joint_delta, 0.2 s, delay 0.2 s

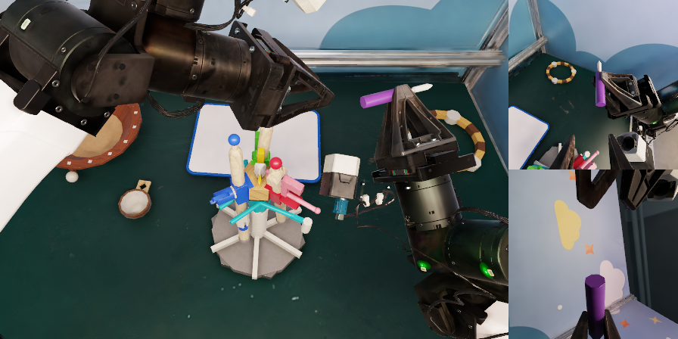R joints 32 61 27 66 12 -98, 299 -161 394, 81 26 53, -50 -15 85, 12. L joints -40 101 125 -55 33 3, 290 -57 419, 20 -88 -44, -92 -32 23, 34. Camera 4 10 703, 54 -1 -84, -1 -100 1

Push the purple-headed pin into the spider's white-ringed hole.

R502503499490504499488 L483535542477498489499
